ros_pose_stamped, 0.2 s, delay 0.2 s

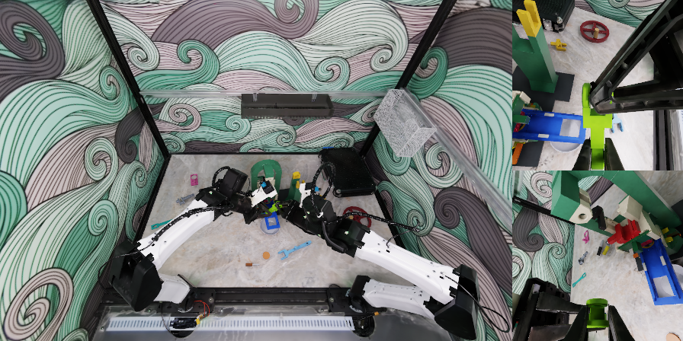R 249 -30 250, 67 58 -46, 0 -62 -78, 19. L 241 14 222, 8 -79 -61, -95 -24 18, 13. Camera -126 57 887, 64 0 -76, 0 -100 0
right_pose: {position: {x: 0.2494, y: -0.0298, z: 0.2503}, orientation: {x: -0.840, y: 0.155, z: -0.324, w: 0.408}}
right_gripper: {position: 0.0186}
left_pose: {position: {x: 0.2409, y: 0.0141, z: 0.2220}, orientation: {x: 0.731, y: -0.519, z: 0.293, w: 0.332}}
left_gripper: {position: 0.0130}

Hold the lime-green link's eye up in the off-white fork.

right_pose: {position: {x: 0.2494, y: -0.0298, z: 0.2522}, orientation: {x: -0.839, y: 0.155, z: -0.324, w: 0.408}}
right_gripper: {position: 0.0000}
left_pose: {position: {x: 0.2399, y: 0.0167, z: 0.2243}, orientation: {x: 0.731, y: -0.519, z: 0.293, w: 0.332}}
left_gripper: {position: 0.0321}
